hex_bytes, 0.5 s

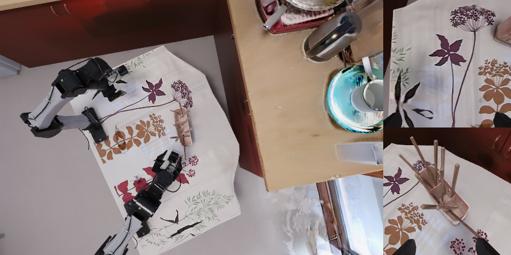R -76 959 -52, 29 66 69, 89 7 -45, 60. L -311 978 260, 41 89 19, 44 -1 -90, 92. Camera 1285, 0 100 7, 100 0 0

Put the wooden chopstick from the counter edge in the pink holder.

done
